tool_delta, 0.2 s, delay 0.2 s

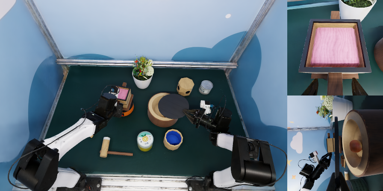R 222 757 414, -81 15 57, 12 99 -9, 5. L -138 765 460, 18 65 74, 97 0 -23, 51. Camera 901, 1 83 56, 100 -1 0

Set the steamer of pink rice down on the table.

R532482486501503486495 L500500500500500500449
